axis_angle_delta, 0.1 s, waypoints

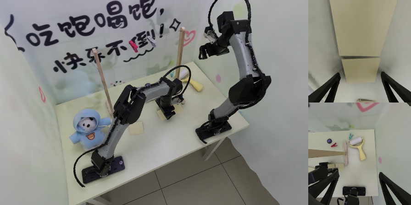R 277 -357 302, 47 0 -88, 0 -100 0, 93. L 198 -93 17, 2 1 -100, -99 -11 -2, 88. Camera -295 157 878, 55 -20 -81, -35 -94 0

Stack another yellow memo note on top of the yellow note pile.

right position: 0.0 0.0 0.0
left position: 0.0 0.0 -0.8; rotation: 0.60 0.32 0.74 0.8; gripper: 8.6
